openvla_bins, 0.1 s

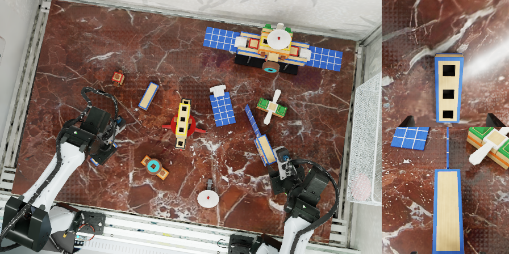R 263 114 1258, -27 -52 81, 93 -36 7, 47. L -280 66 1291, 3 13 99, 73 67 -11, 55. Camera 1361, 0 -17 -98

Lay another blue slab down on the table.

128 128 128 128 128 128 129 128 128 129 128 128 128 148
